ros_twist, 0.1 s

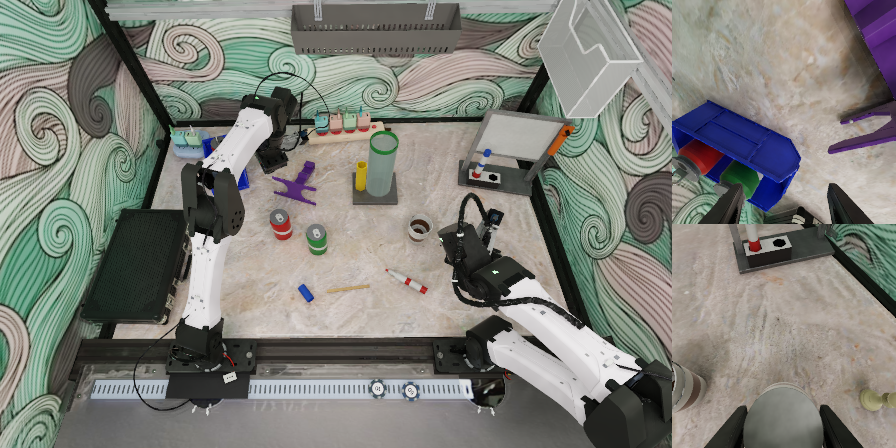R 224 -304 118, 68 -35 -65, -47 -88 0, 48. L 492 215 113, 24 31 -92, -80 -48 -37, 57. Camera -157 2 876, 51 2 -86, 0 -100 -2

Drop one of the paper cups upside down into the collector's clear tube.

right_twist: {linear: {x: 0.084, y: 0.078, z: 0.093}, angular: {x: -0.01, y: 0.09, z: 0.34}}
right_gripper: {position: 0.045}
left_twist: {linear: {x: -0.003, y: -0.056, z: -0.005}, angular: {x: -0.32, y: -0.06, z: 0.36}}
left_gripper: {position: 0.057}
